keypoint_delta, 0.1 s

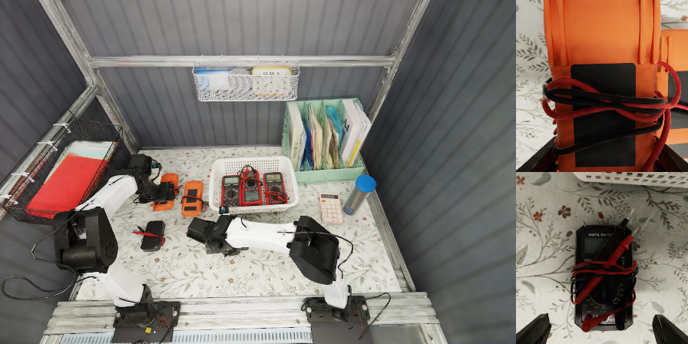R -108 799 326, -2 93 37, 99 -2 11, 87. L -383 782 505, 3 94 33, 100 -6 6, 74. Camera 873, 0 78 63, 100 0 0

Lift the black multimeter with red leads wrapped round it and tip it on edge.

R500499500497499501497502501 L500503500461503497542499502
